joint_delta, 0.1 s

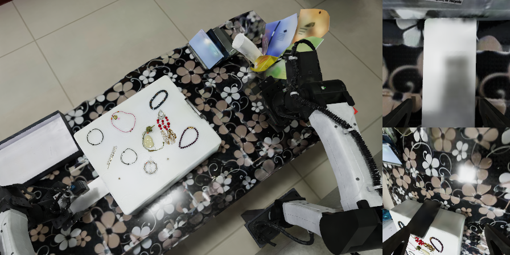R joints -27 80 74 -63 -12 61, 295 -337 185, 41 4 -91, -91 -7 -41, 94. L joints 18 127 93 -63 27 106, 395 278 16, 4 -46 -89, -100 -7 -1, 85. Camera 162 6 837, 28 -19 -94, -55 -83 1

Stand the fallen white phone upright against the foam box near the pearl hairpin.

R500500500500500500499 L498505496498508504499
